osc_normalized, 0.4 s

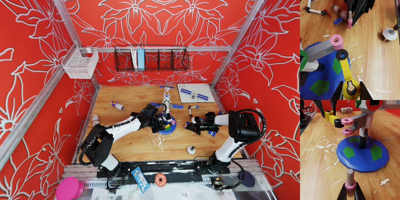R 253 -186 67, 16 94 -30, 99 -17 0, 13. L 226 -10 127, 9 -70 -71, -99 -15 3, 25. Camera -148 96 863, 64 -2 -77, -3 -100 1

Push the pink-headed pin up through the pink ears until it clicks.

[0.000, 0.000, 0.000, 0.000, 0.000, 0.000, 1.00, 0.000, -0.012, -0.003, 0.001, -0.012, 0.013, 1.00]
